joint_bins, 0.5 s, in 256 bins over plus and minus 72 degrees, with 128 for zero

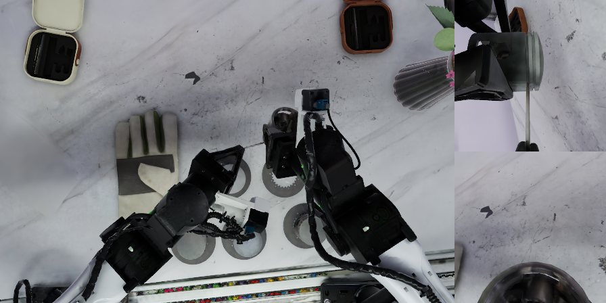R joints 32 82 62 -26 4 27, 347 -102 171, 61 29 -74, 15 -95 -26, 59. L joints -47 84 51 5 -3 78, 304 -18 182, 62 -62 -48, -47 19 -86, 2. Camera 274 12 865, 5 -2 -100, -1 -100 2

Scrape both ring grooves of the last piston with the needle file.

128 128 128 128 128 128 49 128 128 128 128 129 127 0
